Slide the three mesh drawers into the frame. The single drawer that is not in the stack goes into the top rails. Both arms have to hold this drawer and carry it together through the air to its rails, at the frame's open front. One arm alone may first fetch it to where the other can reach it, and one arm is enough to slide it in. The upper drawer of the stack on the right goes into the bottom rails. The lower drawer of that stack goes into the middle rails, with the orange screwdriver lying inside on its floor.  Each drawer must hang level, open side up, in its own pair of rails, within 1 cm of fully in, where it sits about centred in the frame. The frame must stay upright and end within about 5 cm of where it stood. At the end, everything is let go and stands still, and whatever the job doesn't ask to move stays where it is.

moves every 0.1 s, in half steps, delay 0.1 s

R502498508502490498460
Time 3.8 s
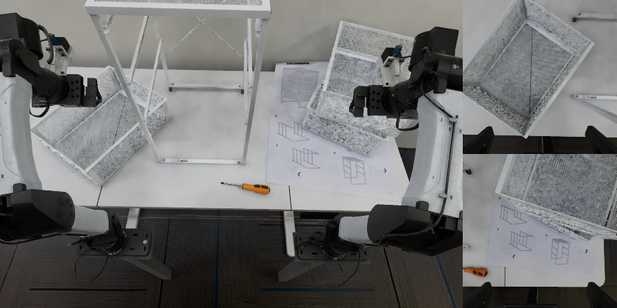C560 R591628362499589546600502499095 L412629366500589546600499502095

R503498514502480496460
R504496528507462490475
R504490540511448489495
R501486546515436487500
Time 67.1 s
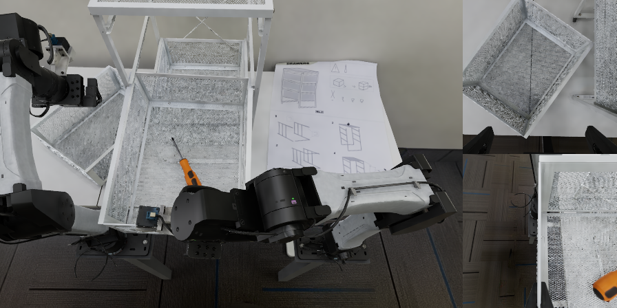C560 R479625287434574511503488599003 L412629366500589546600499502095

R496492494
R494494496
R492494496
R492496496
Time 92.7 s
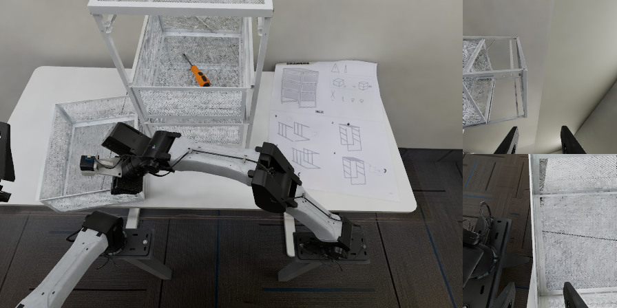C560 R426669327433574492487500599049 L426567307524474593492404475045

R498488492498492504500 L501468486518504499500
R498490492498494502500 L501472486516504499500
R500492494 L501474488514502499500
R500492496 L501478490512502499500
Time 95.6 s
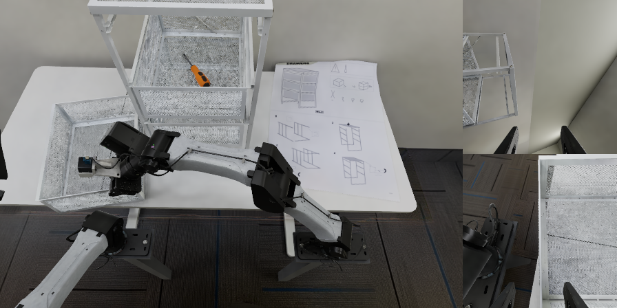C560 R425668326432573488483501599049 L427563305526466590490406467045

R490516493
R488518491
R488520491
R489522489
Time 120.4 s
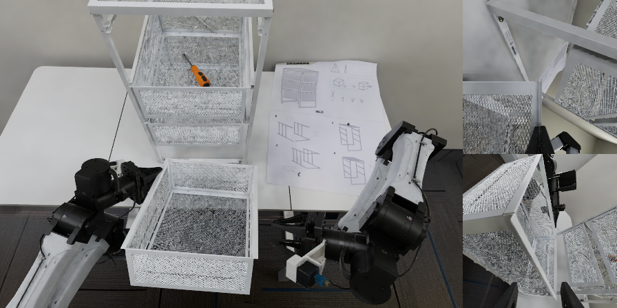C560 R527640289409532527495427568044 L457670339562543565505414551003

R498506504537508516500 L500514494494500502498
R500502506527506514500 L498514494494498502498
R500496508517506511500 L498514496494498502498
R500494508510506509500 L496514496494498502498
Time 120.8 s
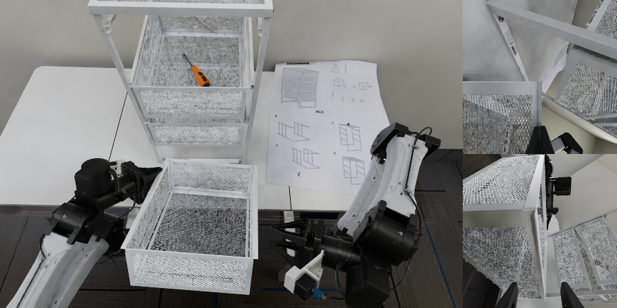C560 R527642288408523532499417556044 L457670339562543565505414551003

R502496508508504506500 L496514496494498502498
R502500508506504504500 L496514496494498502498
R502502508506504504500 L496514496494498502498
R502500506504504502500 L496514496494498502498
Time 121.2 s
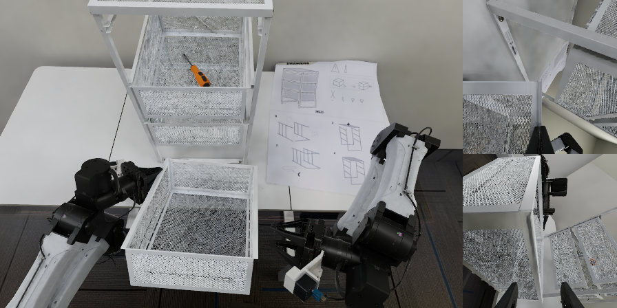C560 R526641289408520533501416555044 L457670339562543565505414551003

R502500504 L496514496494498502498
L498514496494498502498
L496514496494498502498
L496514496494498502498
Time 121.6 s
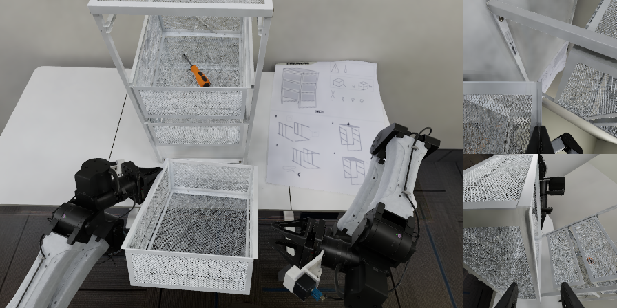C560 R527641289408519535503416554044 L457670339562543565505414551003

L496514496494498502498
L496514496494498502498
L496514496494498502498
L496514496494498502498
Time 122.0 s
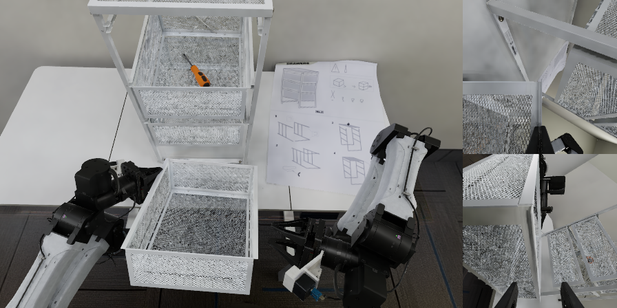C560 R527642289408519535503415553044 L457670339562543565505414551003

L496514496494498502498
R496498496502500500500 L496514496494498502498
R490502493 L496514496494498502498
R487504489504500502500 L496514496494498502498
R485508489 L496514496494498502498
R482512491506500500500 L496514496494498502498
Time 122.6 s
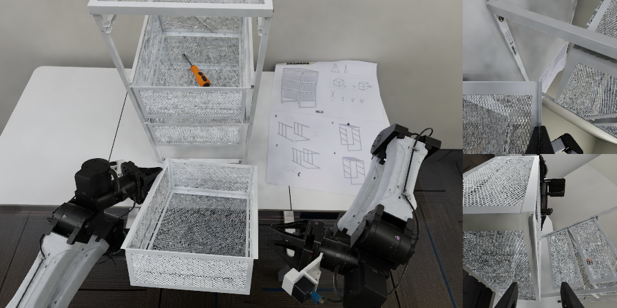C560 R526641288408518535503415552044 L457670339562543565505414551003

R482510491 L496514496494498502498
R482510491504500500500 L496514496494498502498
R482508491 L496514496494498502498
R480508495 L496514496494498502498
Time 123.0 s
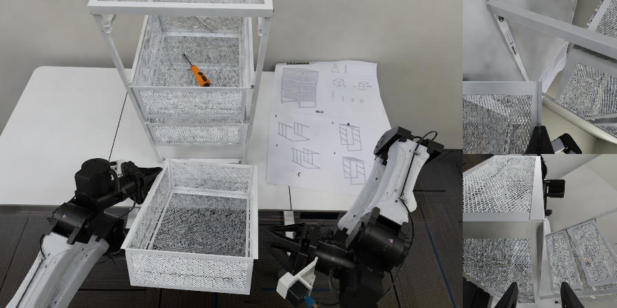C560 R524642287408516537505413549044 L457670339562543565505414552003

R478506495 L496514496494498502498
R482506493 L496514496494498502498
R480506491498494498500 L496514496494498502498
R480506491498494500500 L496514496494498502498
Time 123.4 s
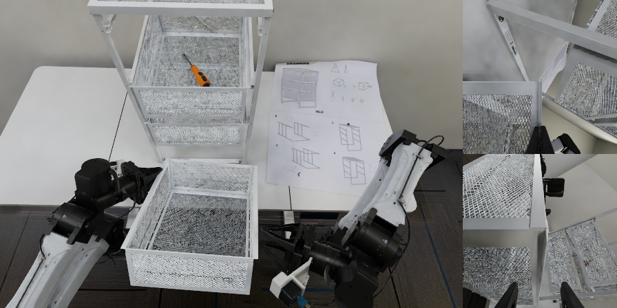C560 R521642288409516539505412548044 L457670339562543565505414552003

R478508493498494500500 L496514496494498502498
R478506491496494500500 L496514496494498502498
R482504491496492500500 L496514496494498502498
R489504489496492500500 L496514496494498502498
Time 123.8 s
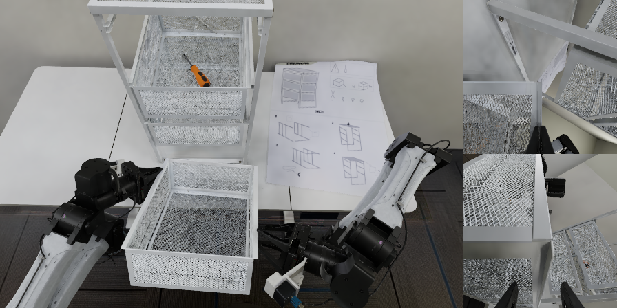C560 R519643288409516539505412547044 L457670339562543565505414552003

R500500500500500500500 L498514496494498502498
R500500500 L498514496494498502498
L496514496494498502498
L496514496494498502498
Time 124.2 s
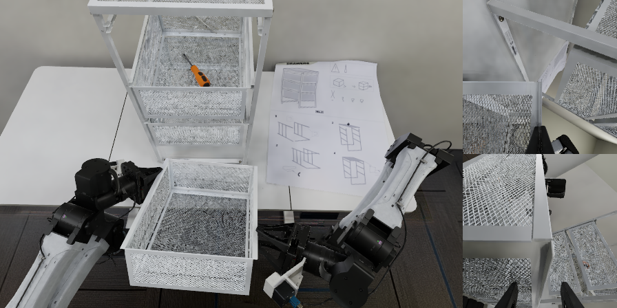C560 R519643288410516540505412546044 L457670339562543565505414552003

L496514496494498502498
R498496500 L496514496494498502498
R498496500 L496514496494498502498
R498496500498498502460 L496514496494498502498
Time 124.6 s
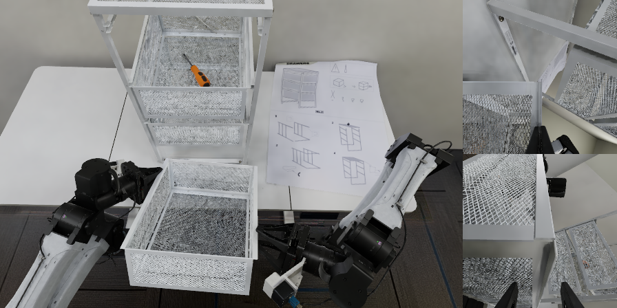C560 R519643288410516540505411546044 L457670339562543565505414552003

R498496498498498502460 L496514496494498502498
R498496498498498502477 L496514496494498502498
L496514496494498502498
L496514496494498502498
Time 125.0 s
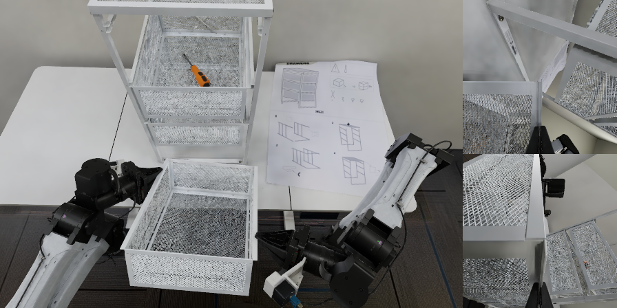C560 R519643288409516539506412548003 L457670339562543565505414551003

L496514496494498502498
R500472498 L496484496494498502498
R500444498 L496456496494498502498
R496398496 L494408496
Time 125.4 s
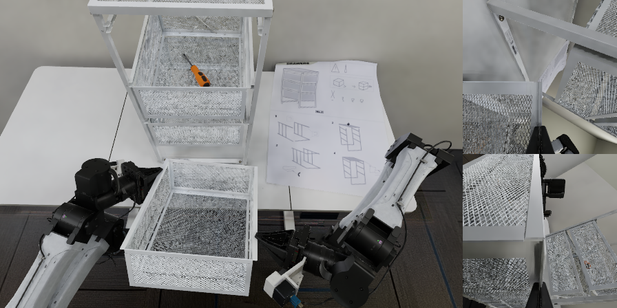C560 R519642288409516539506413550003 L457670338562545564506415553003

R496362498510502499497 L496360502502500498498
R496346502518506497497 L493320514518498497498
R500394508522508493497 L493352522526498497498
R500404508527508491497 L491350524530496498498
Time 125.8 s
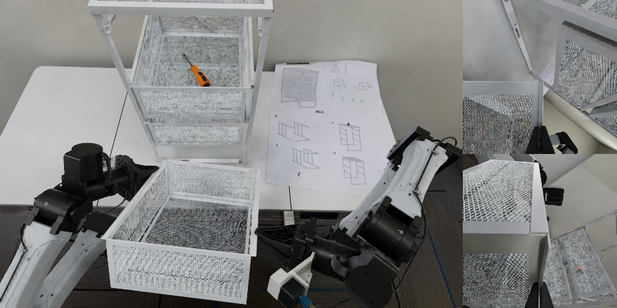C560 R517622285408516536508417556004 L457657334564553555509423564003

R496402504529510492497 L487338525534498500498
R500418508529510492497 L488354527534498500498
R496410506531512492497 L486342527536498500498
R492408502533512492497 L485336525538500500498
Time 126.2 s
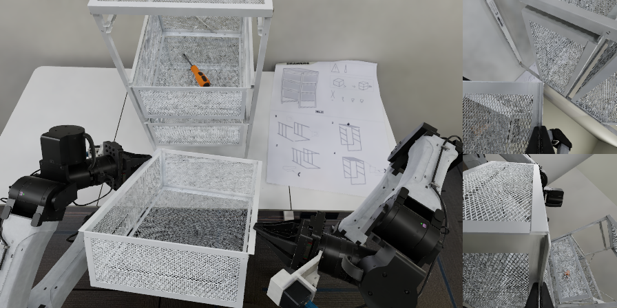C560 R515607283409515537509417555004 L456642334565553555510423563003

R496424504531512492497 L487352525538498500498
R494418502535514492497 L486344527540500500498
R492420500539514490497 L487338525542500500498
R496432502535512490497 L489354525542500500498
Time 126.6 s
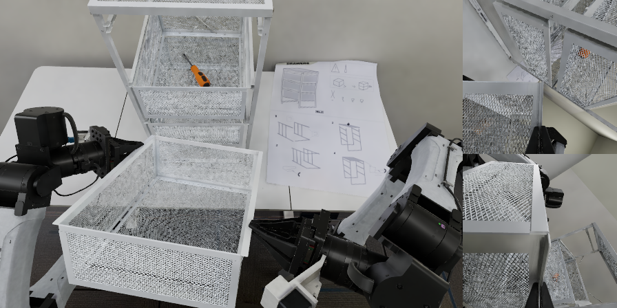C560 R512596281410514540510415552004 L455629334566551555511421560003

R498426504539512490497 L491342526544500498498
R498436502547512489497 L492340528550500497498
R502450506543510488497 L493356526548498499498
R502450506549510487497 L496350528552498495498
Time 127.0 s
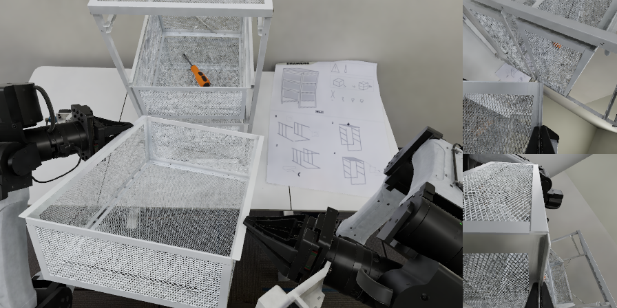C560 R509582279411510544511411544004 L454610336567546558512416553003

R503466514555510483497 L500360536558498493498
R505472522563510481497 L502352544567498490498
R507486522555510483497 L502382538559498491498
R517498513555504481497 L497388514561490491498
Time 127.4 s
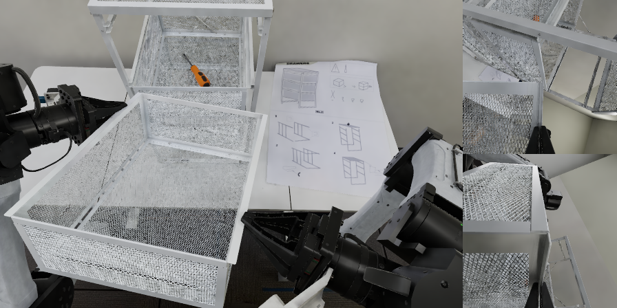C560 R509577278411505545510405531004 L454599339569536563510409541003

R524500505553500481497 L494394494561486489498
R528504504553498481496 L489394481561482489498
R523488513551500483496 L485372489561482491498
R517470525551502483496 L482354503560484493498
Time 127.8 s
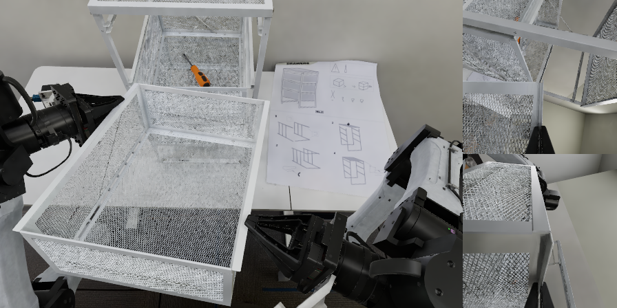C560 R510578277410501543507402517004 L454595338568525569505405530003

R512472529543504484496 L486366507554488497498
R511482525537504486496 L488384505548490499498
R511490523529506486496 L490404503542492498498
R511494521527506487496 L490412499540492500498
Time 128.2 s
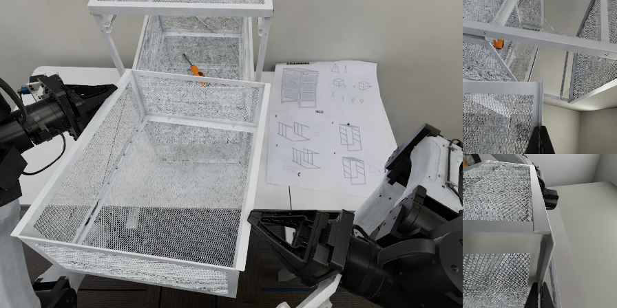C560 R510575278409498541506400508005 L453588339567518572502403523003

R511498519525506487496 L492414500538492500498
R511498519525506487496 L492416498538492500498
R511500519523506487496 L492416500538492502498
R511502517523506487496 L492422500536492502498
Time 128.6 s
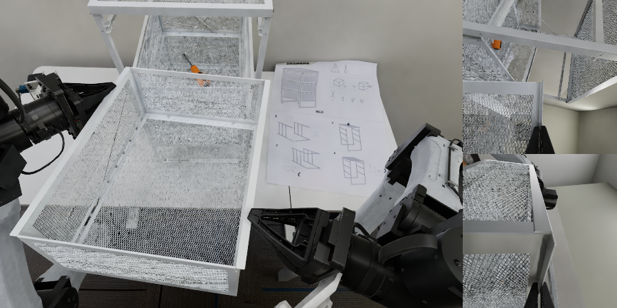C560 R511574278409497541506400506005 L453587339566517573501402521003

R509506515521508487496 L494430500534494502498
R505508512517508489496 L496440500532496502498
R503508510513508491496 L498452500526498501498
R504508508506506494496 L500460498522500501498
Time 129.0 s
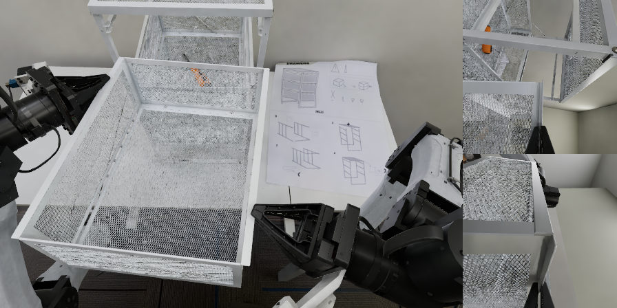C560 R511573279409497540503400500005 L452582339564512576501401515003

R504506506504506494496 L500464496520500501498
R502506506504506496496 L500468498520500501498
R502508506502506496496 L500468498518500501498
R502508504502506496496 L500470498518500501498
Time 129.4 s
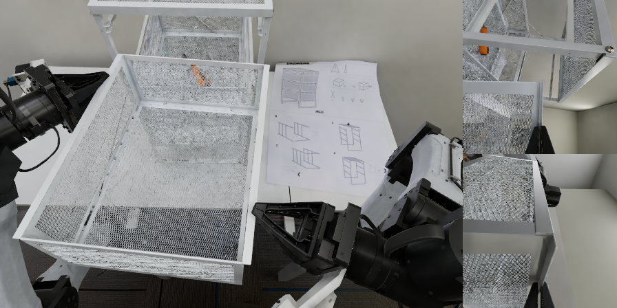C560 R512573280409497540502400498005 L452581339564511576501401514003

R502510504502506496496 L500472498518500501498
R502508504500506498496 L500472496516500501498
R500506504500506498496 L500476496516500501498
R500506504 L500476496514500501498
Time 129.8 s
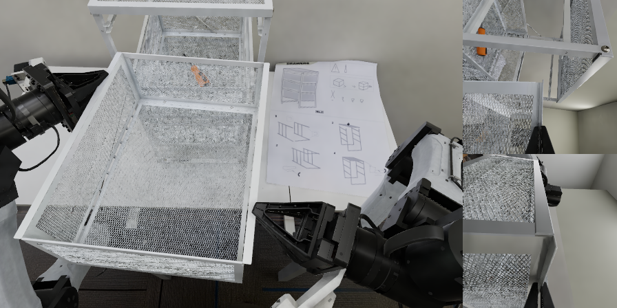C560 R512573280409498541501400497005 L452580339564510576501401512003

R500506502 L500478496514500501498
R500504502 L502482496510502501498
R498504500 L502486494508502500498
L504490494506502500498
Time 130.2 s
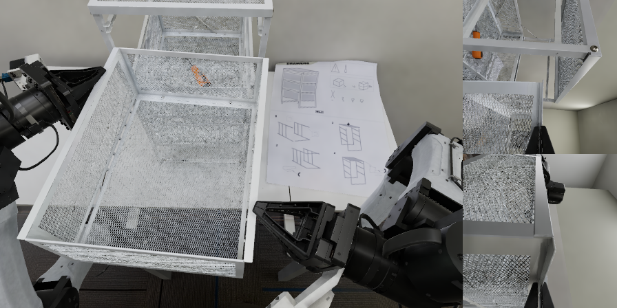C560 R512574281410498543499400495005 L452578340563507577501400508003

L504494494
R498500496 L504496494
R498500496 L502498496
R498500496 L502498496
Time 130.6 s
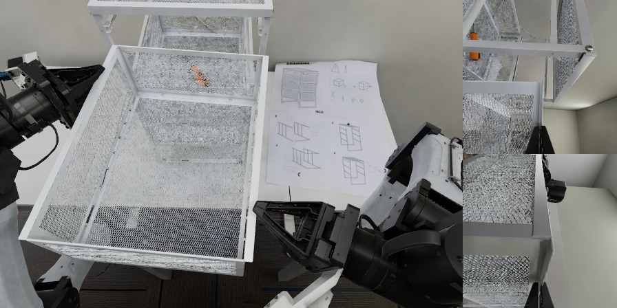C560 R512574281410499544499400495004 L451578340563506578501400507003

R498500496 L502498496
R498500498 L502498496
R499498510498496504496 L500494506
R501498520498494504496 L497490512502498502498
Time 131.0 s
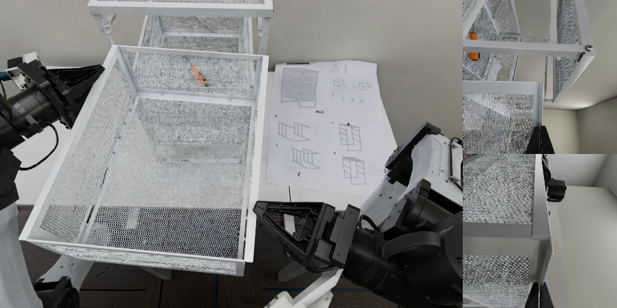C560 R512574281410499544499400495004 L451578340563506578501400506003

R501496526500492504496 L497488516
R501496526502492504497 L497486518502498502498
R501498518502492502497 L497484512
R499500514504490500497 L500484508504498504498
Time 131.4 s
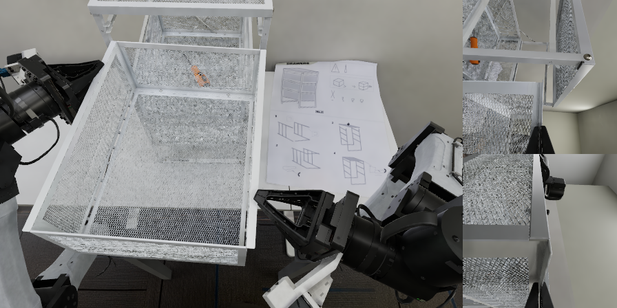C560 R513574285410498544501400497004 L451577342561506579501400507003

R499498514504490500497 L500484508
R499500516504490500497 L499484510506498504498
R499500514504490500497 L498484508506500502498
R498502506504492500497 L500486502
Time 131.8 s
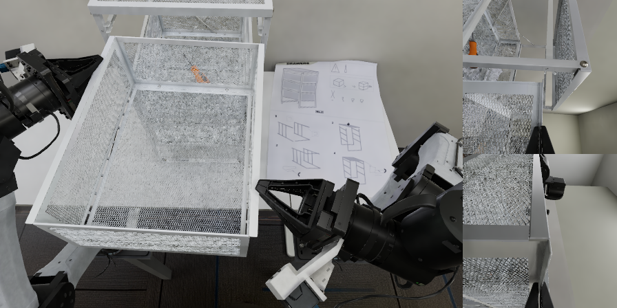C560 R513574287409497542502400497004 L450576344560506580501400507003

R498502500504492500497 L502486498
R496502496504494500497 L504488494
R496502496504494500497 L504488494
R496500496504494500497 L502488496
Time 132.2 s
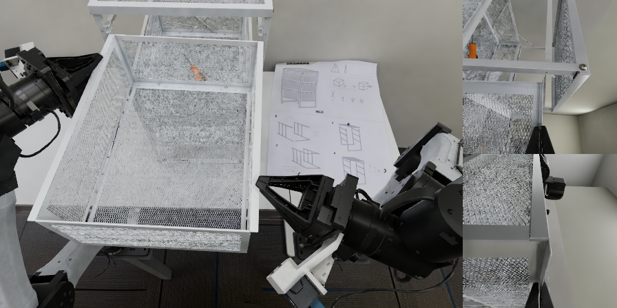C560 R513574289409497542502400497004 L450576345559506580502400506003

R496500496504494500497 L502488496
R496500496504494500497 L504488494
R496500494504494500497 L506490494
R496500494 L506494494
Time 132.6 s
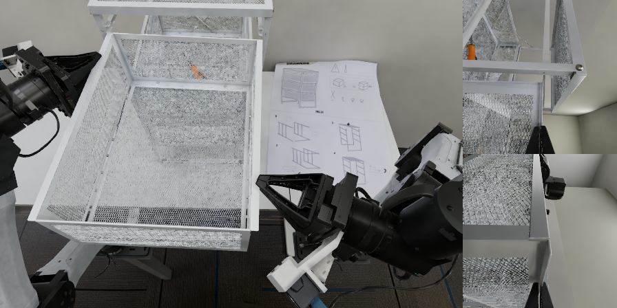C560 R513574289409496541502400496004 L450575345559506581502400505003

R496500492 L504496496
R496500492 L506498496
R496502492 L506498496
R496502492 L506500496
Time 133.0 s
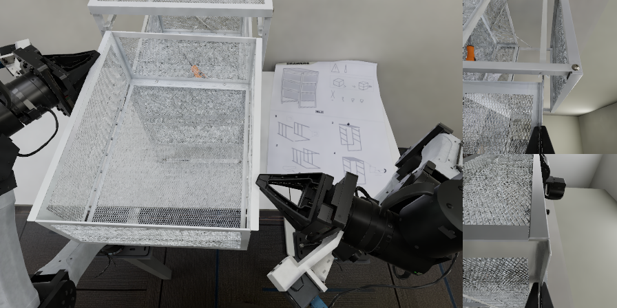C560 R513574289409496541502400495004 L449575345558505581502400505003

R496502494 L506500496
R496502494 L506500496
R498502496 L506500496
R498500496 L506500496
R498500496 L504502496
R498500496 L504502496
L504502496
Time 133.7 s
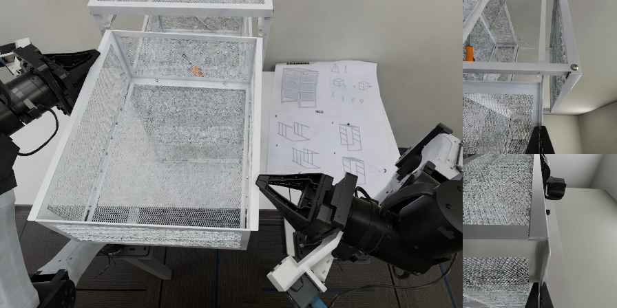C560 R513574289409496541502400495004 L449574345559505581502400504003

R500500500498498500497 L504504502
R498500504 L506508506
R498500508498500498497 L505508510496504500498
R495500512 L501510514
R495498516 L497510514
R497496512 L498508508
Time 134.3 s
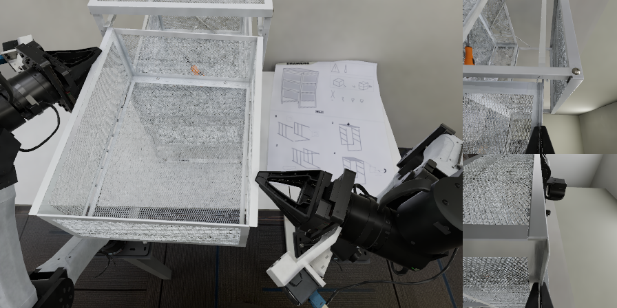C560 R513574291409496541502400496003 L450575347559505580503400504003

R497496512 L496506506
R497496514 L494506506
R497496512 L496506506
R501496514 L500506508498500498498
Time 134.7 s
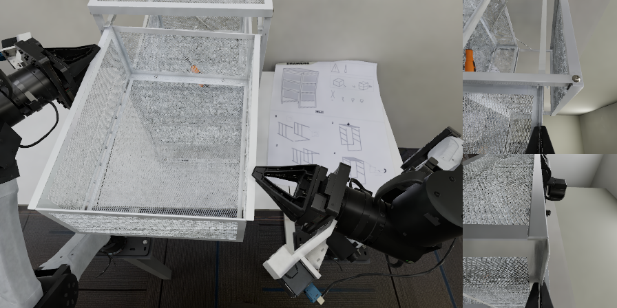C560 R512574292409496540502400496003 L448575349559505580503400504003

R505496516500498500497 L501506510
R507494520 L501508512
R505494516 L502508508
R507494516 L504508508
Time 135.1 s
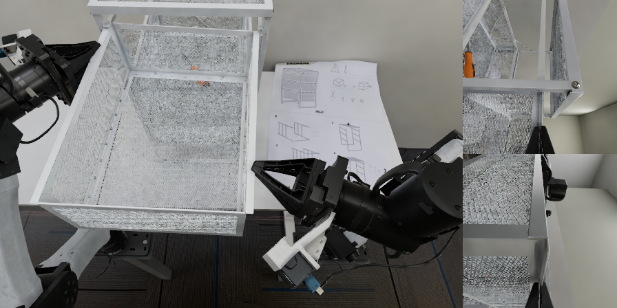C560 R512574295408497540502400496003 L448574350559505581503400504003

R509494517498498500497 L506508508496498498498
R511494519 L505508510
R511494519 L505508510
R507494514 L502510506
